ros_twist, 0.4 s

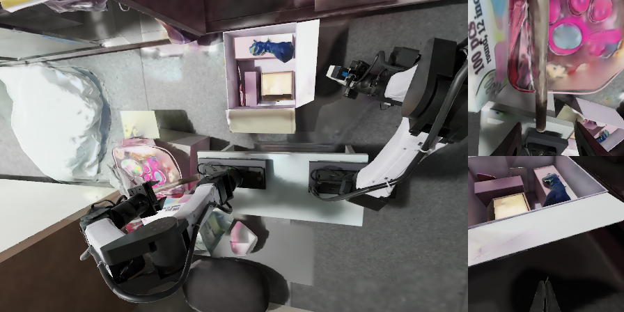R 293 -118 141, 29 79 -54, 94 -35 -1, 0. L -40 412 365, 0 -2 -100, 94 34 -1, 52. Camera 266 -65 987, -27 31 -91, -6 -95 -30

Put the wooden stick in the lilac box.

right_twist: {linear: {x: 0.000, y: 0.000, z: 0.000}, angular: {x: 0.00, y: 0.00, z: 0.00}}
right_gripper: {position: 0.000}
left_twist: {linear: {x: -0.023, y: 0.017, z: -0.053}, angular: {x: 0.02, y: 0.00, z: -0.11}}
left_gripper: {position: 0.052}
